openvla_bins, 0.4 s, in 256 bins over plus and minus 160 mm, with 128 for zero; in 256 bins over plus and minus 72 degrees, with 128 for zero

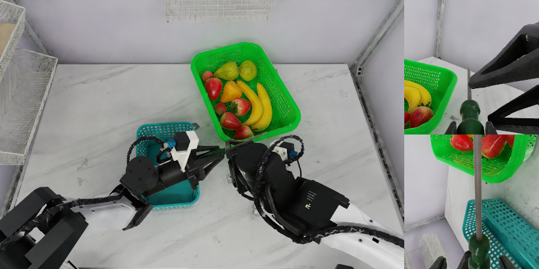R 68 41 639, -33 -38 87, 22 86 46, 46. L 35 46 654, 91 -38 16, 39 69 -60, 22. Camera 799, 1 -48 -88

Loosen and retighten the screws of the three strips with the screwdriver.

145 140 132 132 138 116 130 89 108 139 125 121 119 0
